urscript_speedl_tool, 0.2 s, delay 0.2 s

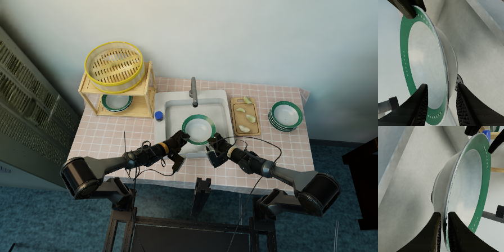R 108 885 385, -55 55 62, -38 -83 41, 7. L -3 879 393, 65 51 56, -39 86 -34, 26. Camera 1024, 1 89 46, 100 -1 0

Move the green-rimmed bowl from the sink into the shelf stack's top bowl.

speedl(in_tool([0.000, 0.000, 0.000, 0.00, 0.00, 0.00]), a=5) # right
rq_move(255) # right
speedl(in_tool([0.000, 0.001, 0.001, 0.00, 0.00, 0.00]), a=5) # left
rq_move(197) # left
